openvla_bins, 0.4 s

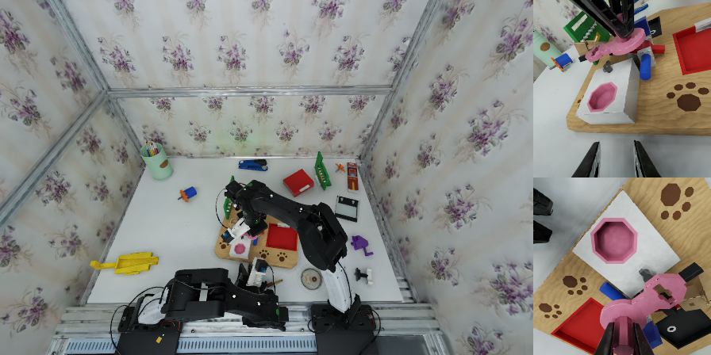R -52 202 856, -3 63 77, -58 -64 50, 15. L -74 323 825, -23 -50 84, 89 25 39, 29. Camera 887, 0 -64 -77

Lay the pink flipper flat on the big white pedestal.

128 128 128 127 129 128 0 128 128 128 129 128 128 87
